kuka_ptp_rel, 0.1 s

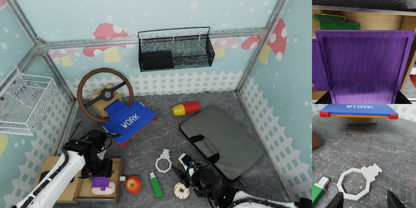R joints 50 60 6 33 9 3, 219 -87 103, 71 61 -34, 65 -76 0, 50. L joints -16 75 56 -73 -1 -14, 191 256 111, -2 1 -100, 0 -100 -1, 71. Camera -50 1 861, 64 0 -77, -4 -100 -3

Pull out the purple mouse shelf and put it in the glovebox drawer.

R: GRIP(50.3)
L: PTP_REL {A1 0.86, A2 -0.33, A3 -0.62, A4 0.09, A5 0.18, A6 0.57}
L: GRIP(31.2)
